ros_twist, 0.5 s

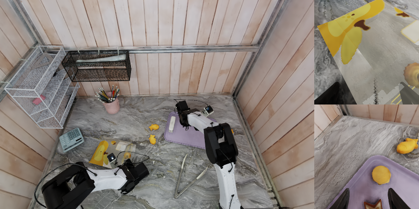R 499 -299 60, 38 -72 -58, -91 -39 -12, 58. L 247 193 16, 61 47 -64, 60 -80 -1, 93. Camera -61 -26 894, 64 0 -77, -2 -100 -2

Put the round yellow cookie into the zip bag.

right_twist: {linear: {x: 0.016, y: -0.025, z: -0.001}, angular: {x: 0.01, y: -0.01, z: -0.20}}
right_gripper: {position: 0.059}
left_twist: {linear: {x: 0.000, y: 0.000, z: 0.000}, angular: {x: 0.00, y: 0.00, z: 0.00}}
left_gripper: {position: 0.093}
